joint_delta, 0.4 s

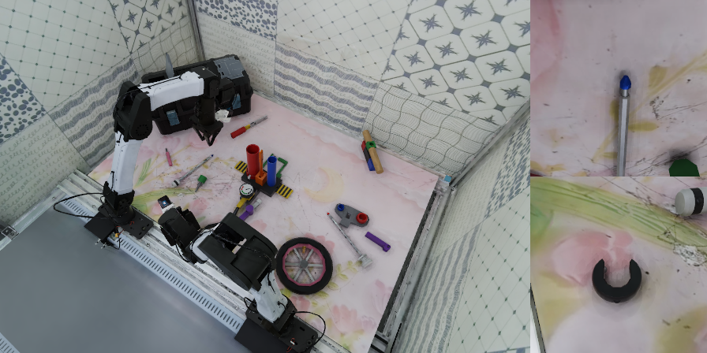R joints 85 106 44 25 14 9, 74 141 47, 29 75 -59, 93 -36 0, 51. L joints -12 123 108 -86 0 -4, 362 230 97, -20 3 -98, -14 -99 0, 33. Camera -131 -339 964, 46 30 -84, 54 -84 0

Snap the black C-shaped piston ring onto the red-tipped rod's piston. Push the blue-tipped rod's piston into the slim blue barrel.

R504499499519520509501 L497498493498500500499
